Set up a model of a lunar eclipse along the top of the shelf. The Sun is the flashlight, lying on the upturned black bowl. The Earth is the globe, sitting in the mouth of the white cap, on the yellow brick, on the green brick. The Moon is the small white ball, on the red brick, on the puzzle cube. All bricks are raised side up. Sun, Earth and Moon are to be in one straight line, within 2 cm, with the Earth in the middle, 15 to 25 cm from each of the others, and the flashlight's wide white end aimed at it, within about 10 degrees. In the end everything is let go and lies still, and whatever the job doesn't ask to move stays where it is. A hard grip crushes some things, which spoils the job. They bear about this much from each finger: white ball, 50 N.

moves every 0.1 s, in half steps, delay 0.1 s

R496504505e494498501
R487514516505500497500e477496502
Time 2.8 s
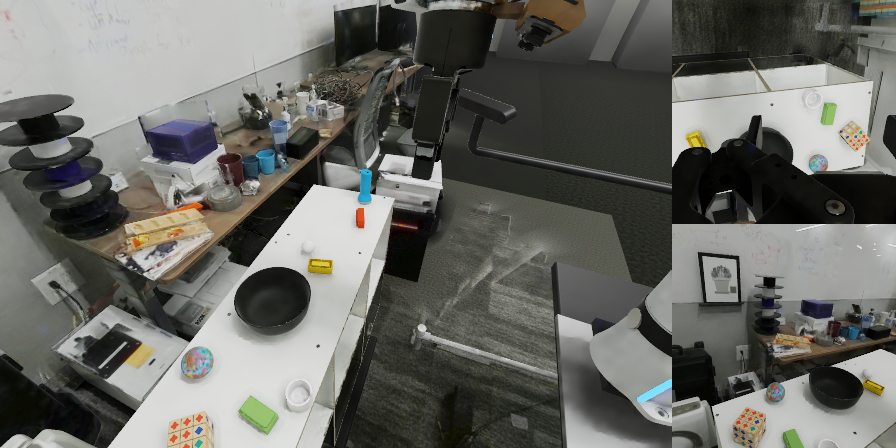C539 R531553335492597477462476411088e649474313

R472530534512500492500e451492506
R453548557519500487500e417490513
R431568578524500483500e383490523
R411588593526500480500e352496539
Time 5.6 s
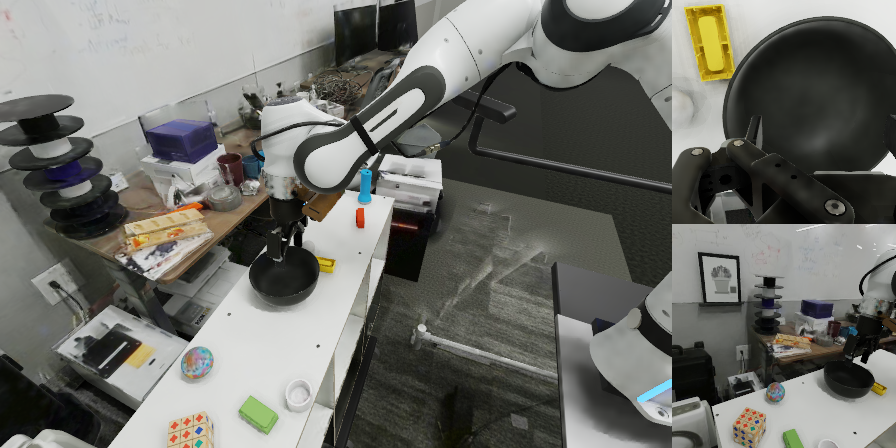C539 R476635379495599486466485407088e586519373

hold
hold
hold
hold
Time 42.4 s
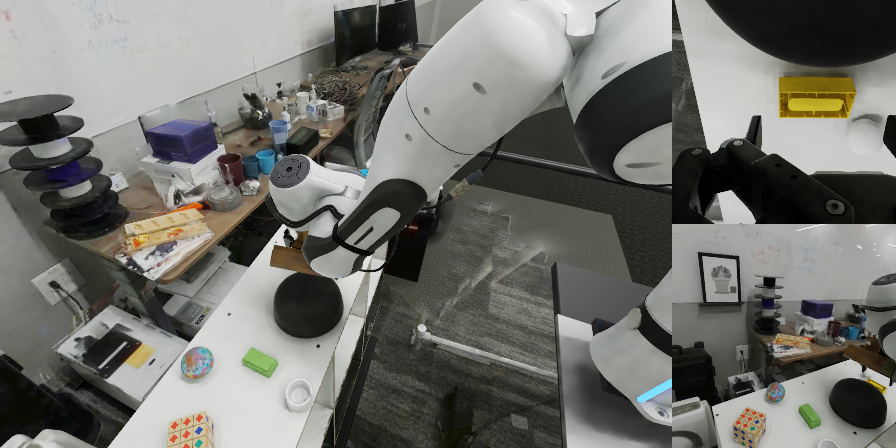C539 R494647392510592537403501525088e564514317

R498568519
R489560517
R483544512499500507500
R479530506499500507500
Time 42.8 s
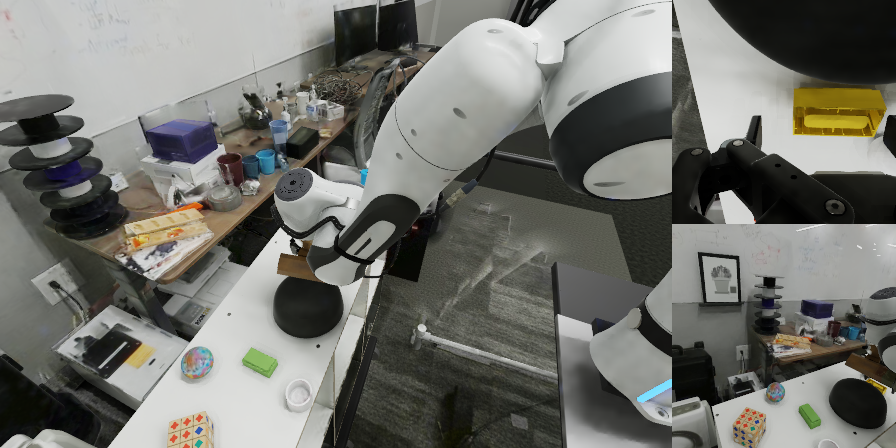C539 R497654394513592537403503526088e562518318

R479522504499500507500
R479518504497502507500
R482518503497502507500
R485518503498502506500
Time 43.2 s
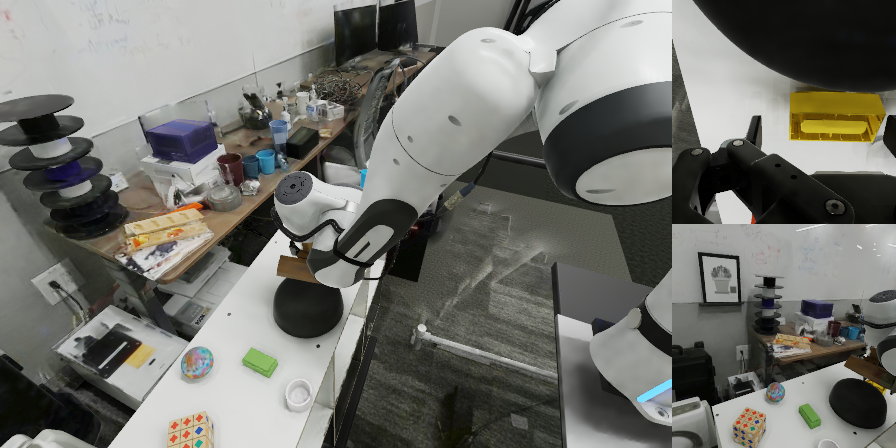C539 R496655394512592537403502526088e561520319

R487518503498500506484
R490514502499500504484
R494510501499500502478
R497504500500500500488
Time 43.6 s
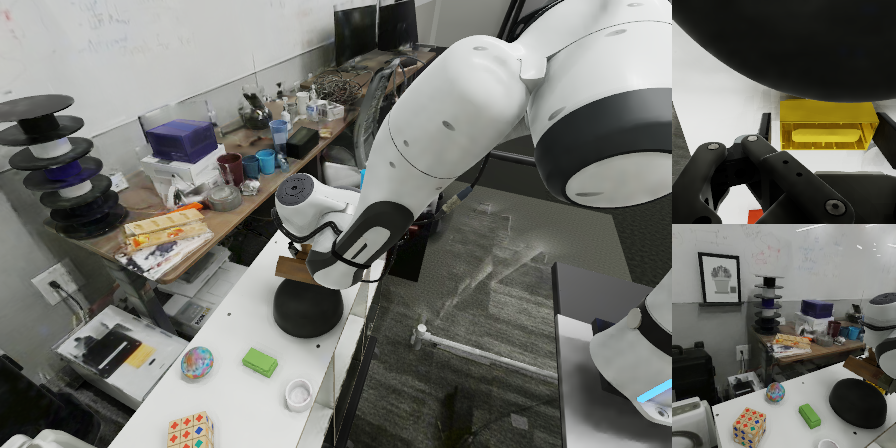C539 R495658395510593537404500527072e560521320

R498498499500498500477
R500496500500498500484
R501474498497498500484
R503450497497498500485
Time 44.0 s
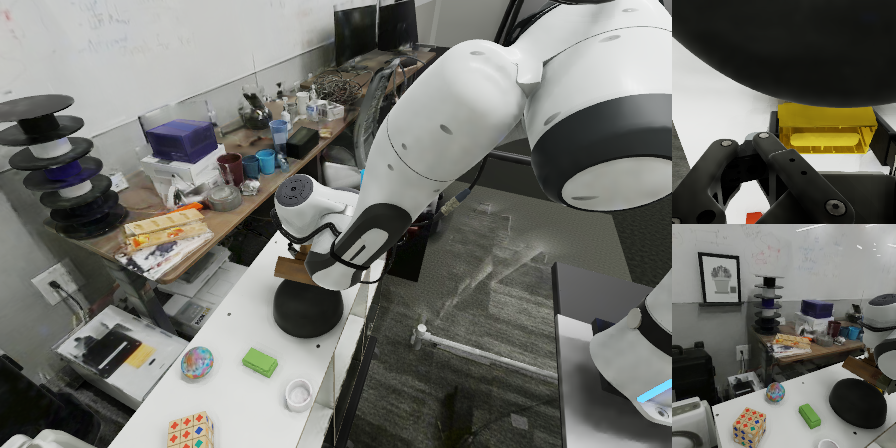C539 R494658395510593537404500527064e561521320

R500430487485500506490
R503416477472500509490
R509412464460502511490
R517412454450502514490
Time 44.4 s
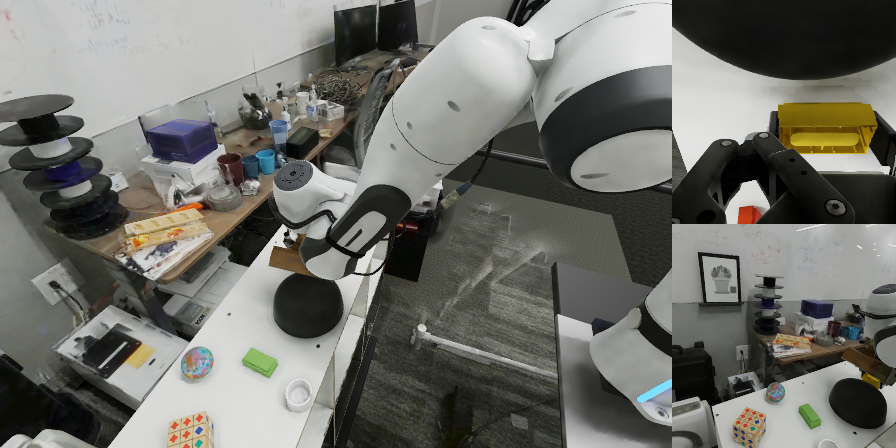C539 R490650394505595529404496528064e564516324

R519414445446502516490
R520414441445500517490
R519418438446500518490
R519420435448500517490
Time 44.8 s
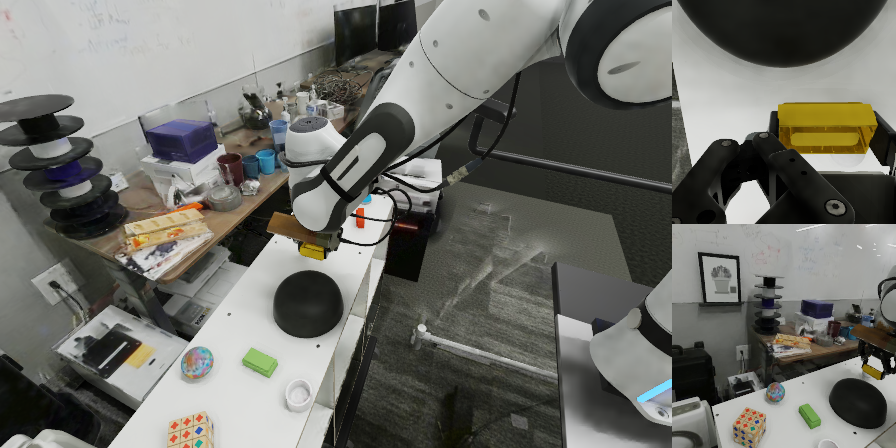C539 R489641391496600507405494532064e570507334

R519426433448498517490
R517430434448498517490
R516442436448498517490
R516454439449498518490
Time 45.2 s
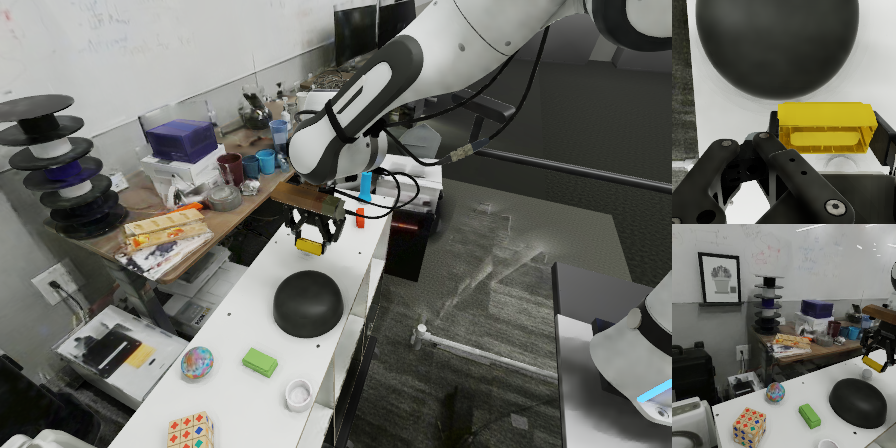C539 R488632384485597481407492536064e578501342

R512468440451498516490
R511480442449498515490
R505488443449498515490
R500496446448498517490
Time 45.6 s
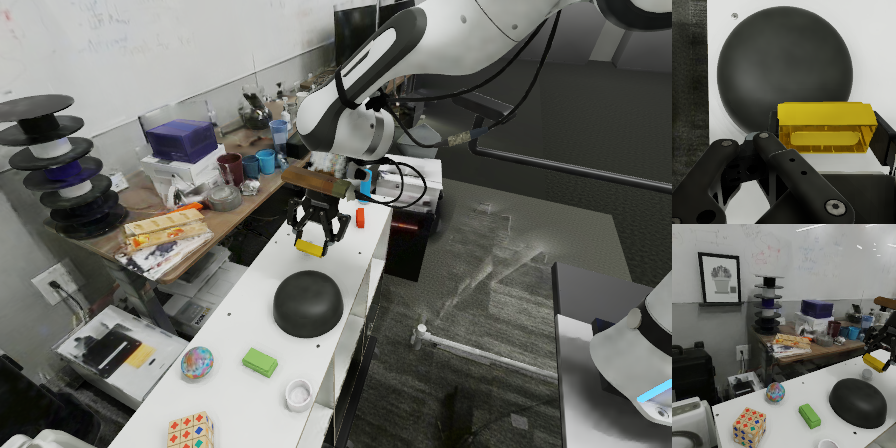C539 R488627376474586455408493540064e583500350

R496508451448498517490
R495518452448498517490
R493524455448498517490
R491524457452498515490
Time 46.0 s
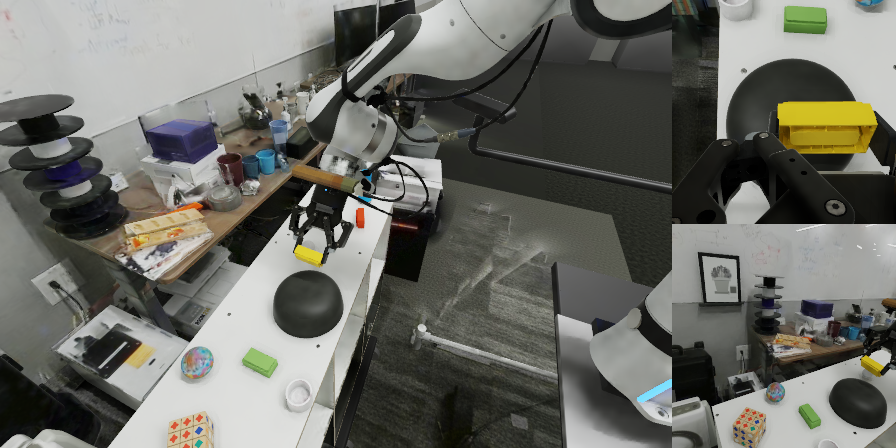C539 R488628370466568436410495542064e583505357

R492520465463496511490
R492514468467496509490
R494508469471496507490
R496506471471496507490
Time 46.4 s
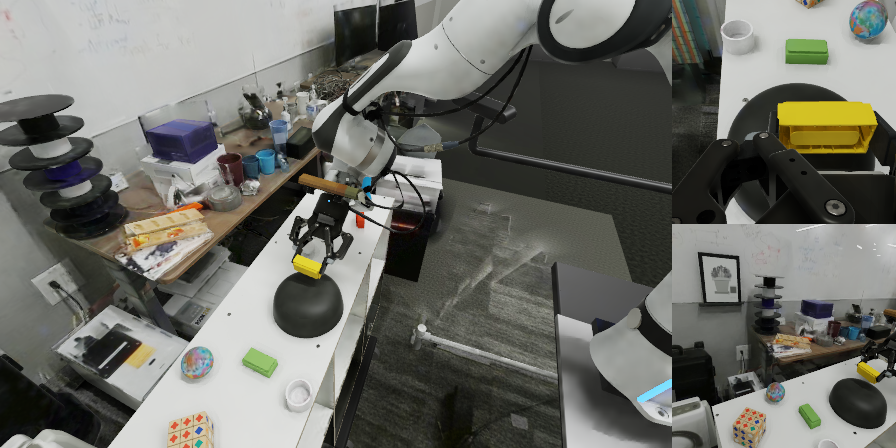C539 R487631366462556426410497544064e582512363

R499508473474496507490
R502506478481496505490
R502506478481496505490
R502504476478496505490
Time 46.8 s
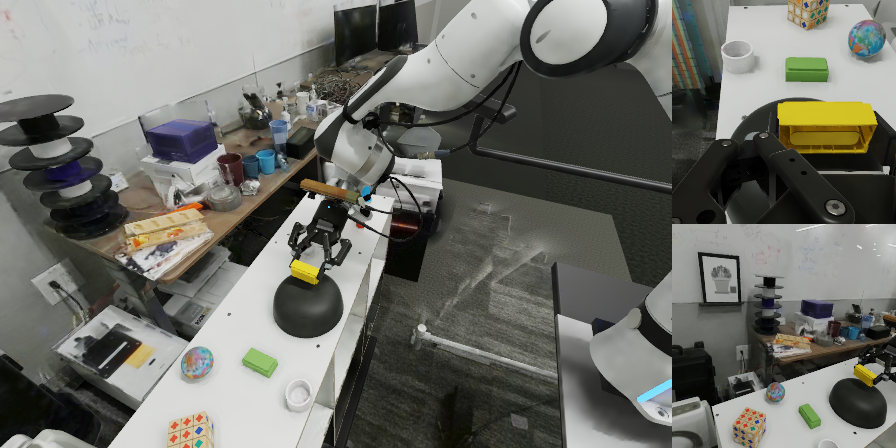C539 R485633364460545420410498544064e582518367

R503502477481496505490
R505504481486496501490
R507502485492496501490
R506498487493496499490
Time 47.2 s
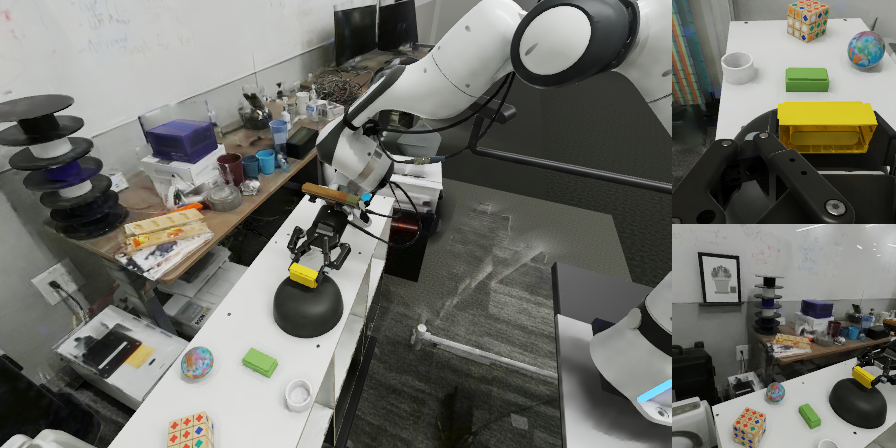C539 R485634363459539418410499545064e581521369

R507496485494496501490
R509496486496496499490
R509498489
R508500494
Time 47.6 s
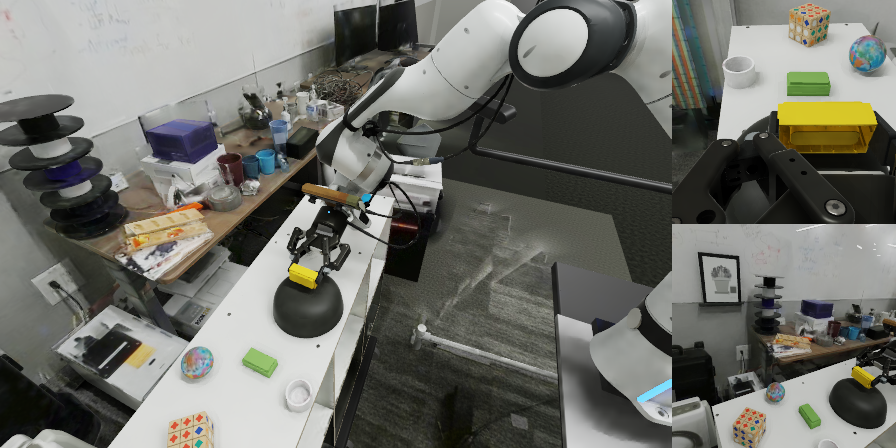C539 R485633362459538417410499544064e581522370

R507502495
R505502497
R504502498
R506502499
R504502498
R504502498
R504502498
R504502498
R504502498
R504502498
R503500500
R503500500
hold
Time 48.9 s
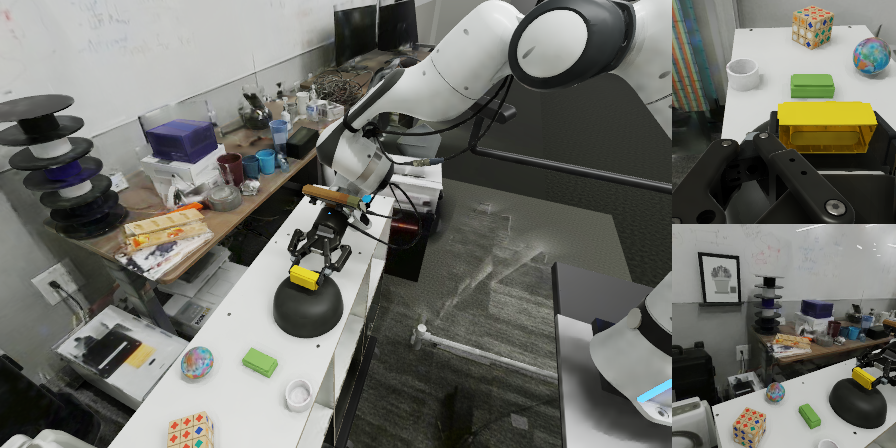C539 R486633361460537416410500543064e581522370

R501510498
R501520498500498500490
R500526500
R499532502
R496532502
R493528505
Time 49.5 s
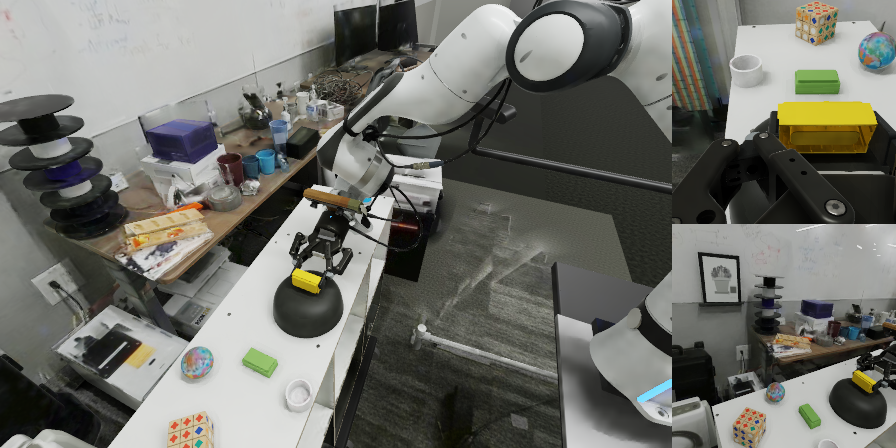C539 R487635360460537416410501543064e581523370

R489520507
R488514508
R487510510
R487510510
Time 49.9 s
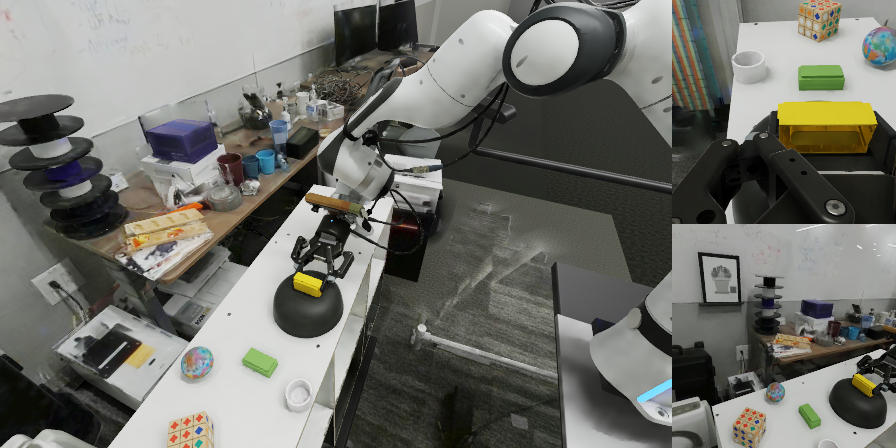C539 R487637360461537416410501543064e580525370

R489510507
R492508504
R496506502500500500514
R497504500
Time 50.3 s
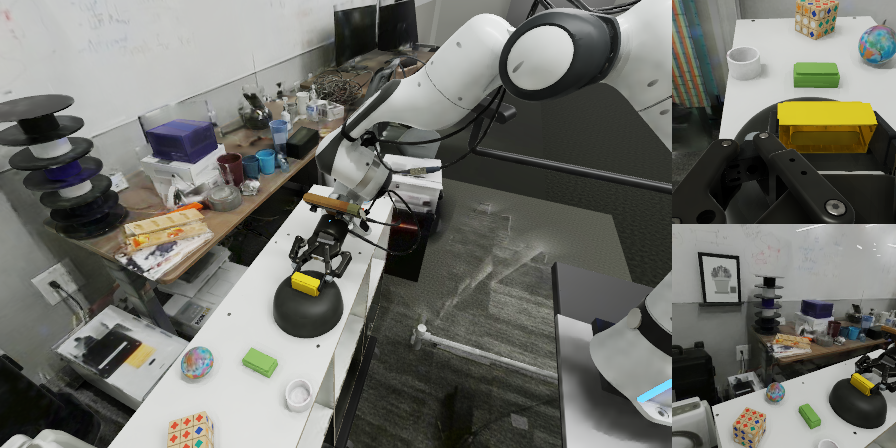C539 R486638361461537416409500542064e580526371

R500504500500502500524
R500502500500502500516
R513486516500502500508
R523468532
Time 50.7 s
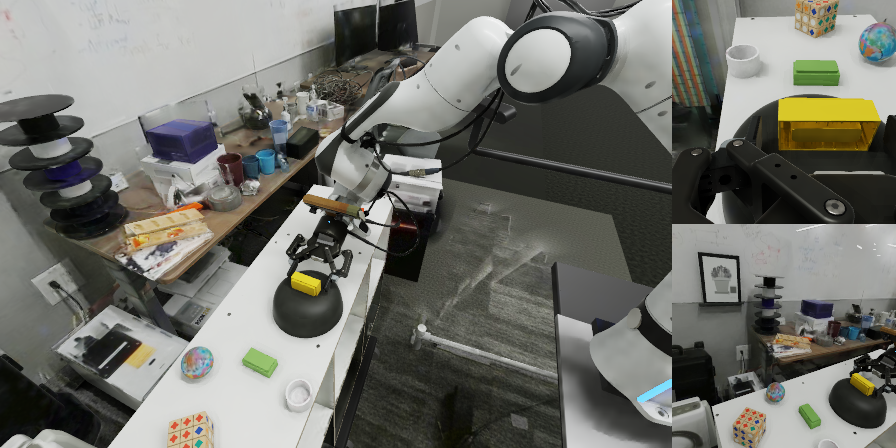C539 R486639361461537416409500542088e580526371

R531456538505502497500
R537444540512500494500
R529444521524500486500
R521450499535500479500
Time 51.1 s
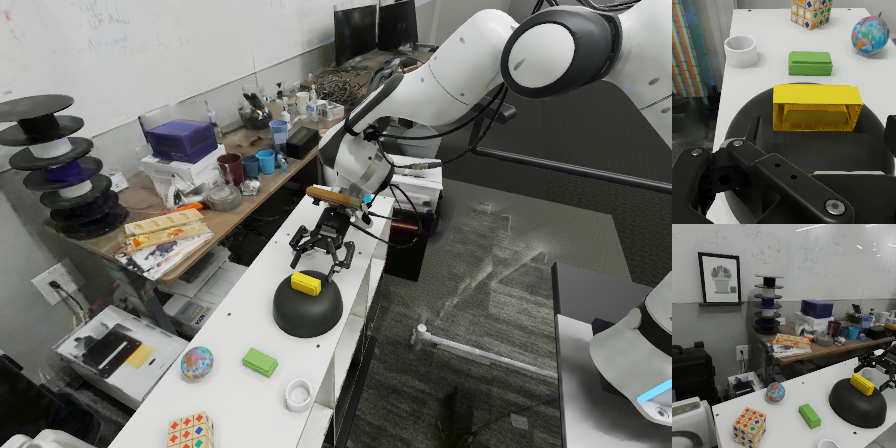C539 R488636368461542418409498542088e581522369

R515460481543502473500
R514466470548502469500
R517468470550504471500
R521470474550504471500
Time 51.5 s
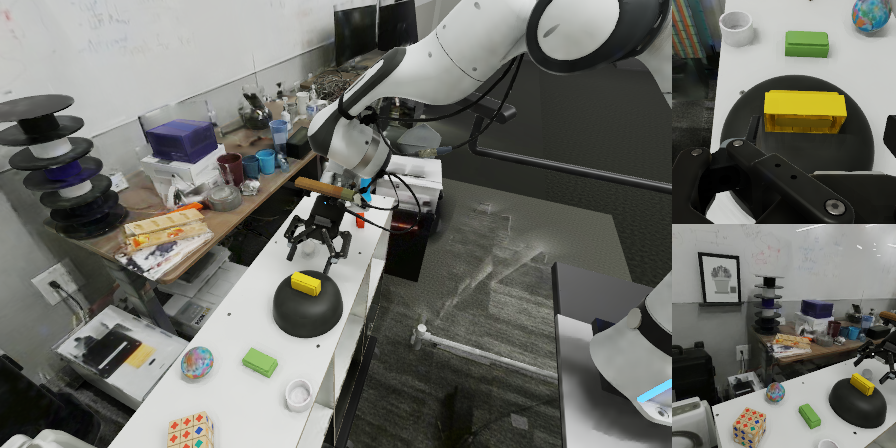C539 R485633367466561428409497541088e581513362

R526472480550506471500
R528474484550506471500
R528476484548508472500
R527478486547508474500
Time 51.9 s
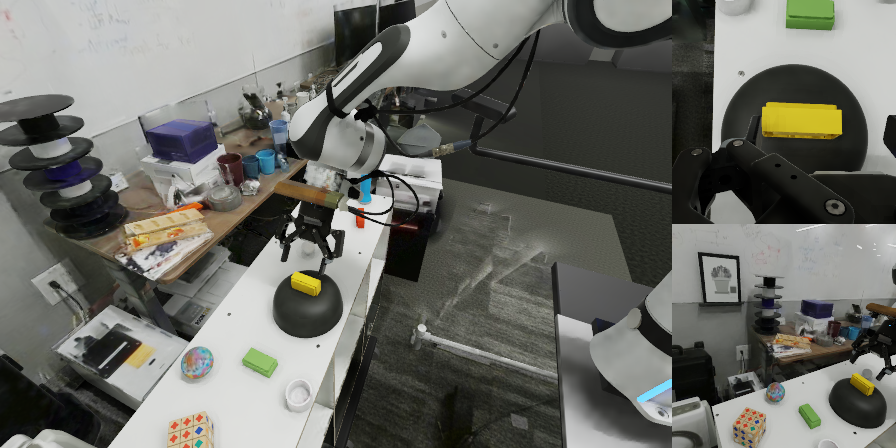C539 R484631365475582448408498540088e579504350

R527482486547508474500
R526484487547508474500
R526488487547508474500
R524488489549508475500
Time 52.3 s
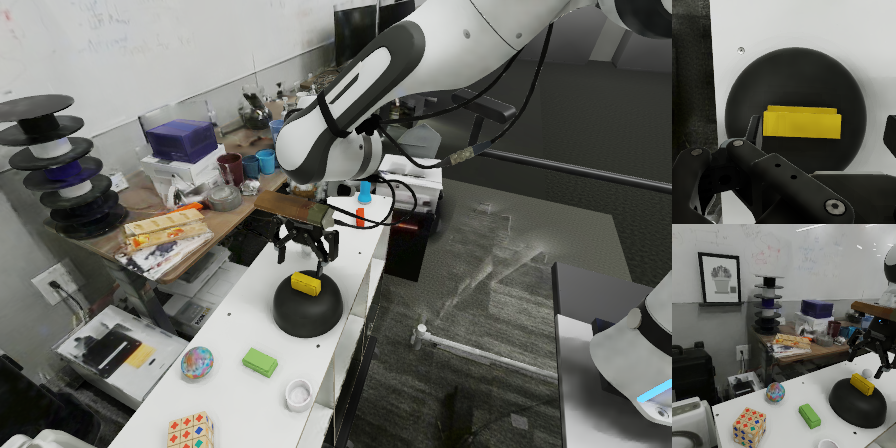C539 R483630363488596474408499540088e578499337

R523490491547508477500
R523492493547508477500
R522494495546508478500
R521498496548508479500
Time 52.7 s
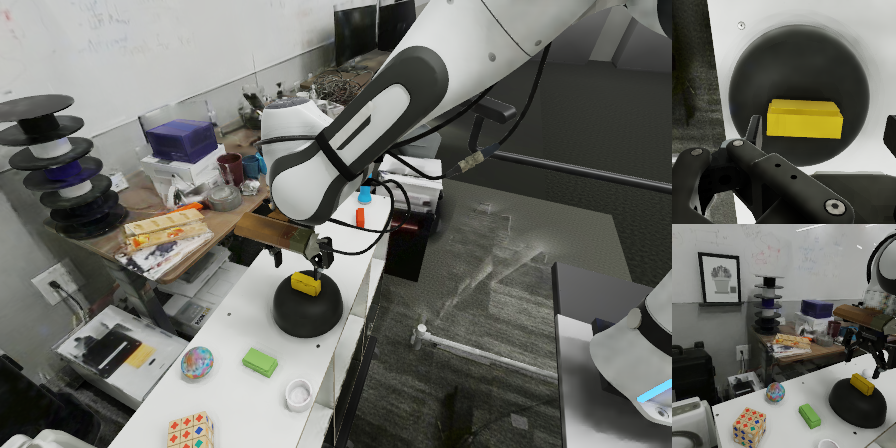C539 R483628361500600500408500539088e576498325

R520504498547508477500
R520508498549508475500
R514510501549508475500
R509508505550508476500
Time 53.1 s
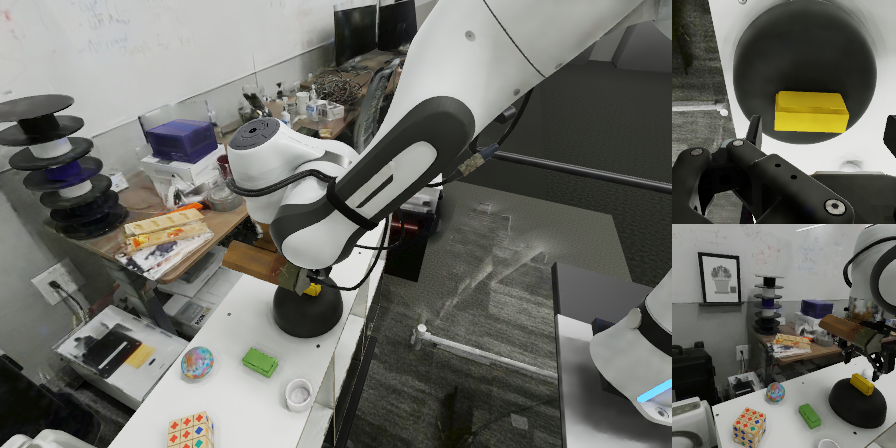C539 R484629359508597521408499539088e574500316

R505508507550508476500
R504508508551508475500
R504510508551508475500
R502510510553508476500
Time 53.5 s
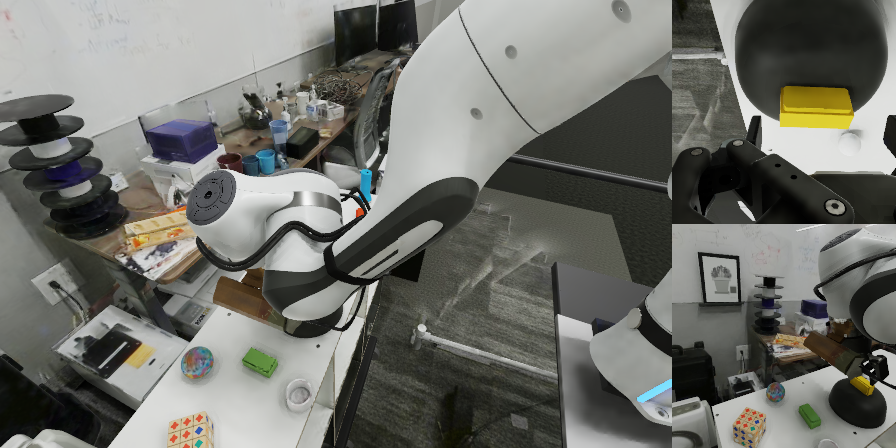C539 R485630358519588544408500539088e570507305

R501508511545508480500
R500506513538508485500
R502502517526506490500
R505498519515506494500
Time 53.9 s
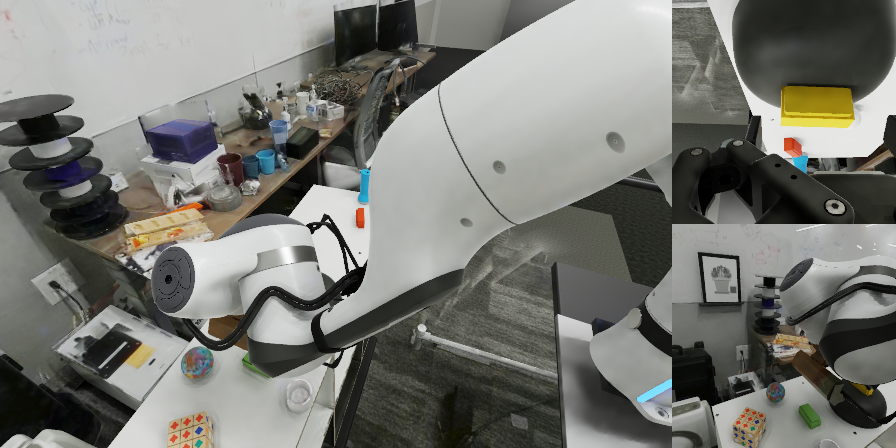C539 R484631356527574561408500540088e565517297

R509494518508508496500
R513490516504508498500
R514490511503508497500
R515494510503508497500
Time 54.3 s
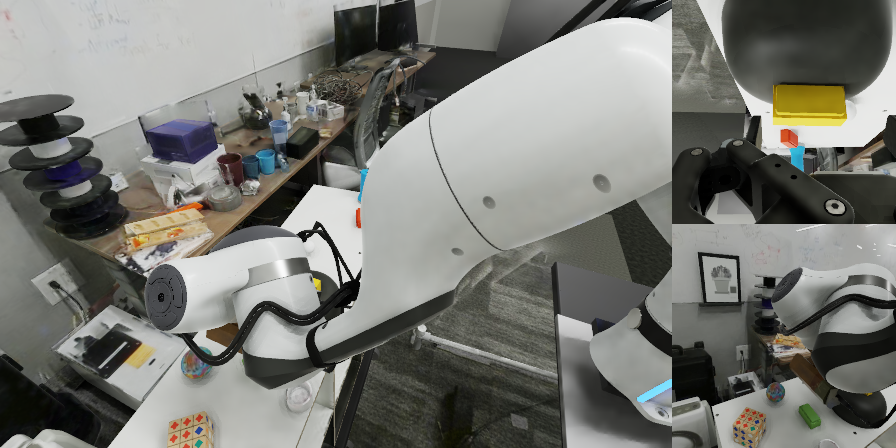C539 R483631358528571564408500540088e564520295

R513496506501506498500
R509500505
R506502502
R504502501
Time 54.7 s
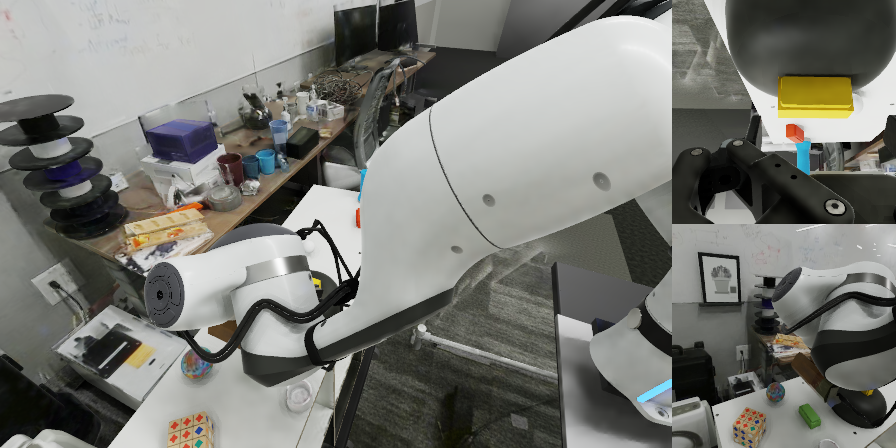C539 R484631359530570565409500542088e564520295

hold
hold
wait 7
R505518507
R509532518500504500500
